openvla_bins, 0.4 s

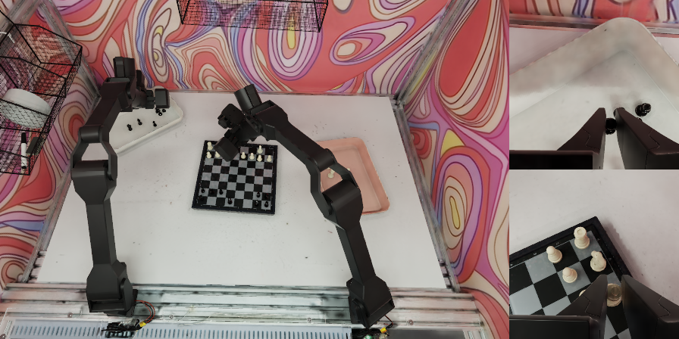R -79 -99 935, -54 11 83, 54 -72 44, 7. L -369 -231 1028, -5 -13 99, 100 -3 4, 5. Camera 848, 2 -51 -86

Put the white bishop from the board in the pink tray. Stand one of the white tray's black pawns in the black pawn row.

203 154 116 127 144 153 0 189 177 100 126 146 161 0
